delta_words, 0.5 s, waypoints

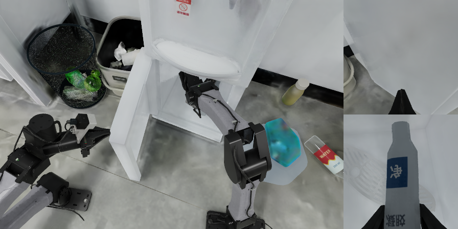R 141 837 505, 32 84 45, 87 -6 -49, 48. L -184 700 309, 91 25 34, 35 0 -94, 0. Camera 939, 1 88 47, 100 -1 0

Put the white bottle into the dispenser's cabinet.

R left 6 down 36 away 14 ccw 1 tipleft 3 close 42 L right 0 tipaway 0
